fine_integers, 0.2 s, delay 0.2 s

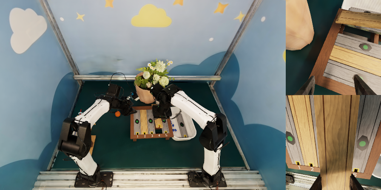R 295 -48 164, -2 14 -99, 7 -99 -14, 43. L 378 105 154, 27 -68 -68, -93 -37 1, 60. Camera -125 58 890, 64 -1 -77, 0 -100 2
29543,-4831,16384,-29969,-994,176,4278,37791,10527,15386,20960,-14141,9076,6031

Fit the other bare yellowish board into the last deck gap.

28283,-4255,15124,-30022,-306,669,0,37781,10507,15407,20951,-14140,9078,6120
